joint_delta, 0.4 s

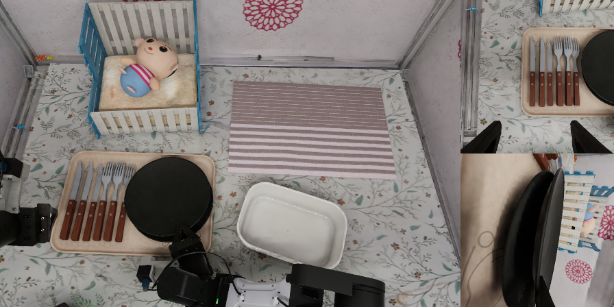R joints 77 114 50 25 49 -59, 216 90 51, 85 34 -40, 36 17 92, 4. L joints 26 53 55 -64 14 23, 212 358 192, 53 -2 -85, -4 -100 0, 73. Camera 5 0 858, 45 -3 -89, -1 -100 3

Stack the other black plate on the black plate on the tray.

R501499504502512503496 L500500500500500500499
